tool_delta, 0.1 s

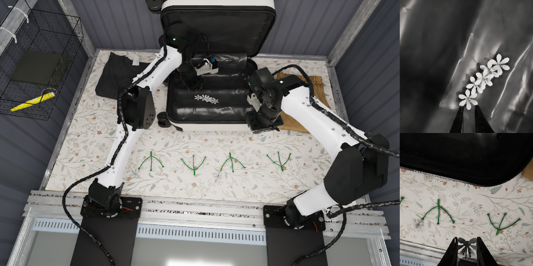R 195 713 391, -5 100 8, 97 3 23, 22. L -4 783 618, 34 94 3, 43 -13 -89, 14. Camera 862, 0 88 47, 100 0 0

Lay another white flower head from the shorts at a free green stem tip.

R474477515497500503497 L498500505499499499499
